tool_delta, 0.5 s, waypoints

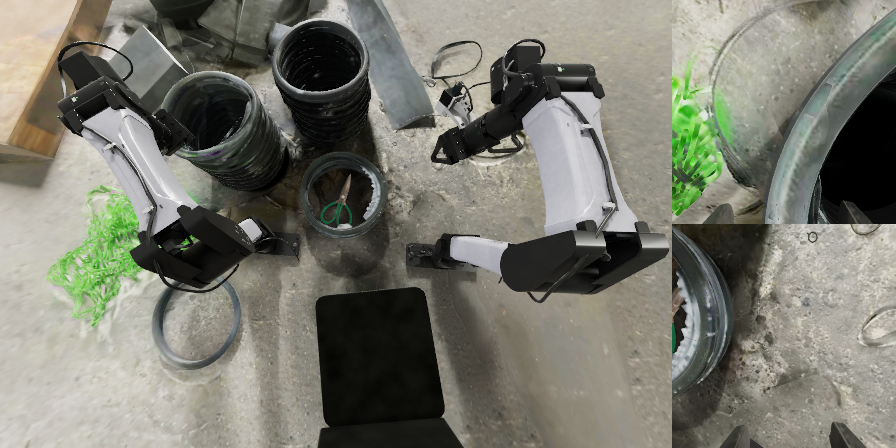R 238 527 283, -28 95 12, 88 21 42, 47. L -411 493 299, -32 90 29, 69 2 72, 60. Camera 717, -4 98 21, 100 4 0

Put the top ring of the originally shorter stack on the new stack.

R500500500500500500501 L504502508498507499501
